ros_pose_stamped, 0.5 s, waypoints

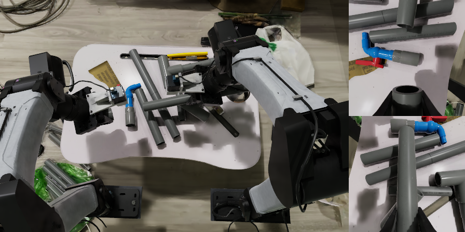R 281 -30 88, -11 51 -85, 99 16 -2, 27. L 224 191 93, 12 -39 -91, -95 -32 1, 34. Camera 53 -5 734, 26 2 -96, 3 -100 -2
right_pose: {position: {x: 0.2809, y: -0.0302, z: 0.0878}, orientation: {x: -0.625, y: -0.732, z: -0.167, w: 0.215}}
right_gripper: {position: 0.0267}
left_pose: {position: {x: 0.2242, y: 0.1914, z: 0.0928}, orientation: {x: 0.795, y: -0.570, z: 0.164, w: 0.125}}
left_gripper: {position: 0.0341}

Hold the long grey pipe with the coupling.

right_pose: {position: {x: 0.2788, y: -0.0338, z: 0.1078}, orientation: {x: -0.577, y: -0.739, z: -0.212, w: 0.277}}
right_gripper: {position: 0.0000}
left_pose: {position: {x: 0.2195, y: 0.1988, z: 0.1051}, orientation: {x: 0.762, y: -0.586, z: 0.215, w: 0.172}}
left_gripper: {position: 0.0000}
